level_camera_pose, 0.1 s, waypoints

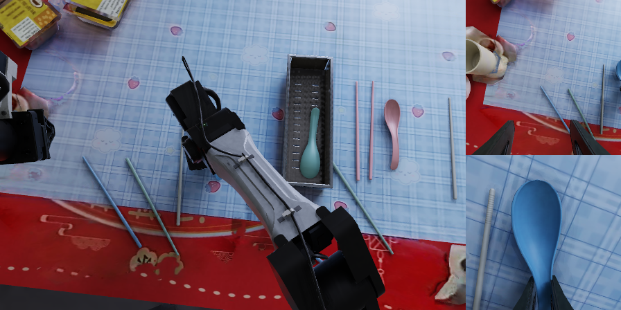R -47 737 242, -6 97 24, 97 0 26, 17. L -307 525 202, -2 89 45, 100 -1 6, 58. Camera 754, -1 95 30, 100 1 0
R488684310494597524597500526017 L423631301498589545600499506058

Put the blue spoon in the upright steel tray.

R486672313494597524596499527000 L423631301498589546600499505059
